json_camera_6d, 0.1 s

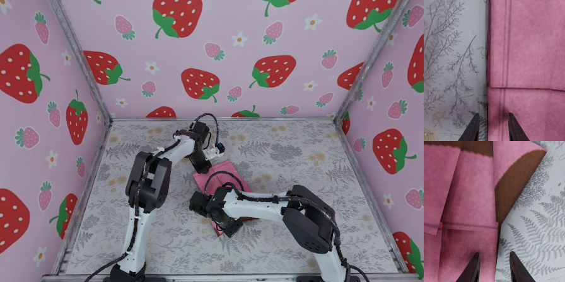R 64 302 888, 20 48 85, 65 58 -48, 33. L -32 116 1043, 22 51 83, 47 69 -55, 33. Camera 909, 0 -63 -77
{"right": {"position": [0.064, 0.302, 0.888], "rotation": [0.730, -0.654, 0.199, 0.654, 0.584, -0.480], "gripper": 0.033}, "left": {"position": [-0.032, 0.116, 1.043], "rotation": [0.856, -0.511, 0.085, 0.467, 0.690, -0.554], "gripper": 0.033}}

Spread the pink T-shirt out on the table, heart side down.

{"right": {"position": [0.066, 0.304, 0.894], "rotation": [0.735, -0.649, 0.194, 0.648, 0.591, -0.481], "gripper": 0.032}, "left": {"position": [-0.036, 0.123, 1.048], "rotation": [0.855, -0.510, 0.097, 0.472, 0.686, -0.554], "gripper": 0.032}}
